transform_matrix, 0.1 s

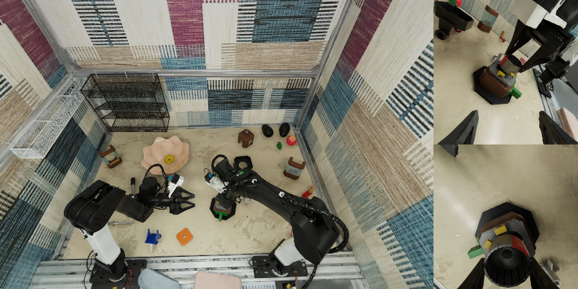R 235 -105 95, 18 21 -96, 78 -63 0, 48. L 237 34 86, 1 -99 -15, -83 -10 56, 67. Camera -132 -73 893, 64 -1 -77, -3 -100 -1
right matrix: 0.604 0.777 0.176 0.235 0.747 -0.629 0.215 -0.105 0.278 0.002 -0.961 0.095; gripper: 0.048
left matrix: 0.564 -0.826 0.013 0.237 -0.119 -0.096 -0.988 0.034 0.817 0.556 -0.153 0.086; gripper: 0.067

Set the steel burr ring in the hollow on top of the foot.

right matrix: 0.609 0.774 0.174 0.235 0.744 -0.634 0.213 -0.105 0.275 0.000 -0.962 0.091; gripper: 0.037
left matrix: 0.564 -0.826 0.013 0.237 -0.119 -0.096 -0.988 0.034 0.817 0.555 -0.153 0.086
